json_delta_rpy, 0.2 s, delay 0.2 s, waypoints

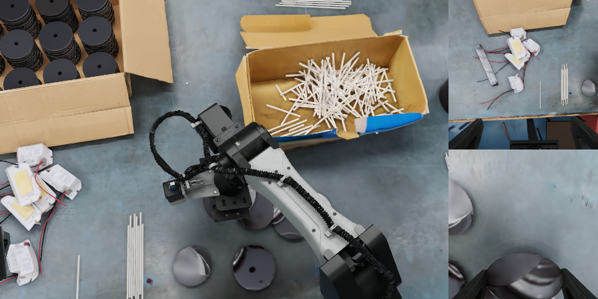R 381 18 48, -11 27 -96, 98 19 -6, 76. L 268 355 311, 44 -1 -90, 1 -100 2, 94. Camera 119 14 1071, 33 -1 -94, -4 -100 0

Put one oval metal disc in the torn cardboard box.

{"right": {"position": {"x": -11.0, "y": 11.1, "z": 88.3}, "rotation": {"roll": 1.8, "pitch": -0.6, "yaw": -8.6}, "grip": 0.37}, "left": {"position": {"x": -0.1, "y": -0.1, "z": 0.1}}}
